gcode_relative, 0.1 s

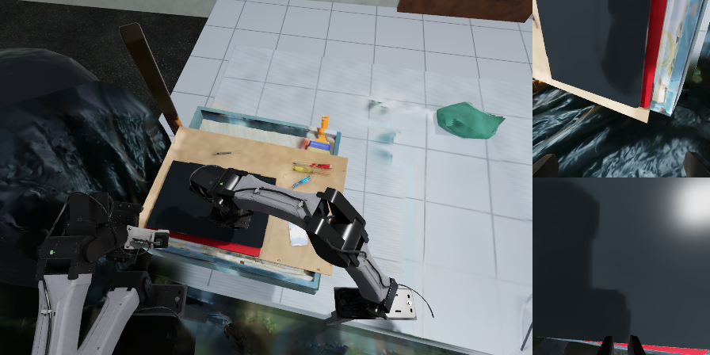R 202 82 77, 4 9 -99, -20 -97 -10, 12. L 149 305 180, 49 -7 -87, -86 12 -49, 92. Camera -100 -36 914, 47 2 -88, 2 -100 -2

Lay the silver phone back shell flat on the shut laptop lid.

T1 G91 G1 X0.7 Y-24.2 Z-3.2 A-0.7 B0.4 C2.4 S34.4
T2 G91 G1 X0.0 Y0.0 Z0.0 A0.0 B0.0 C0.0 S91.7
